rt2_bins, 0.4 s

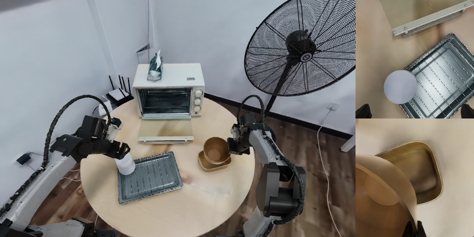R 367 -291 144, 25 21 -95, -1 -97 -22, 5. L 303 213 252, 55 -24 -80, -35 -94 4, 92. Camera -122 -64 873, 70 4 -72, 5 -100 -1

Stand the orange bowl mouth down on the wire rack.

0 126 151 152 132 80 153 255 125 110 151 123 133 105 0
